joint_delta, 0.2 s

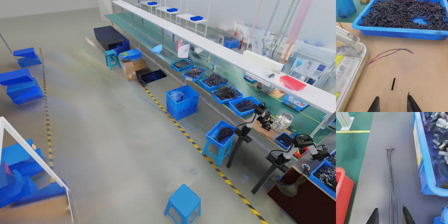R joints -40 93 45 5 -31 -24, 368 -416 95, 82 1 -57, 0 -100 -1, 25. L joints 4 116 56 -16 61 78, 361 112 21, 19 -86 -48, -98 -18 -7, 29. Camera -1525 -410 1645, 40 62 -67, 84 -54 0

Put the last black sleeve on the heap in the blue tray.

L489502492530490472501
